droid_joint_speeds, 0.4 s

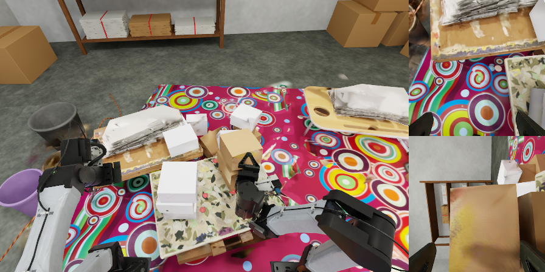R joints 55 87 26 59 64 92, 310 -130 411, 99 -15 -2, -2 0 -100, 91. L joints 13 55 57 -58 0 0, 243 364 424, 55 13 -82, 22 -98 0, 92. Camera -128 1 1026, 68 3 -73, 3 -100 -2

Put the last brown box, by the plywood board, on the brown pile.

[0.02, 0.07, -0.07, 0.14, 0.02, 0.00, 0.00, 0.00, 0.00, 0.00, 0.00, 0.00, 0.00, 0.00]
